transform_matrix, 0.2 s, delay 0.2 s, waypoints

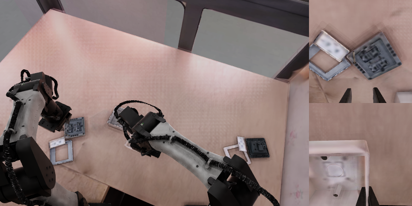R 216 5 97, 5 0 -100, -35 -94 -2, 3. L 297 331 95, -3 -1 -100, 92 -40 -3, 27. Camera 21 -5 839, 46 -1 -89, 2 -100 2
right matrix: 0.935 -0.352 0.050 0.216 -0.353 -0.936 -0.001 0.005 0.047 -0.017 -0.999 0.097; gripper: 0.003
left matrix: 0.398 0.917 -0.033 0.297 0.917 -0.399 -0.007 0.331 -0.019 -0.027 -0.999 0.095; gripper: 0.027

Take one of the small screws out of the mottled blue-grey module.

right matrix: 0.938 -0.346 -0.006 0.223 -0.346 -0.938 0.002 0.122 -0.007 0.000 -1.000 0.078; gripper: 0.000
left matrix: 0.287 0.958 -0.009 0.287 0.958 -0.287 -0.017 0.344 -0.019 -0.004 -1.000 0.084; gripper: 0.028
